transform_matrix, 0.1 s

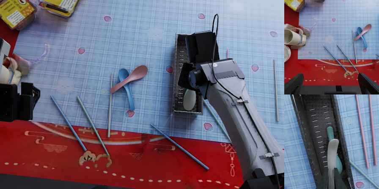R 422 -127 97, 33 -4 -94, -17 -98 -2, 11. L 270 279 306, 47 1 -88, 0 -100 -2, 92. Camera 153 -3 754, 30 4 -95, 11 -99 -1
right matrix: 0.928 -0.172 0.332 0.422 -0.169 -0.985 -0.039 -0.127 0.333 -0.020 -0.943 0.097; gripper: 0.011
left matrix: 0.881 0.000 0.473 0.270 -0.007 -1.000 0.014 0.279 0.473 -0.016 -0.881 0.306; gripper: 0.092

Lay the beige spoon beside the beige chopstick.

right matrix: 0.930 -0.078 0.358 0.436 -0.080 -0.997 -0.012 -0.203 0.358 -0.017 -0.934 0.109; gripper: 0.000
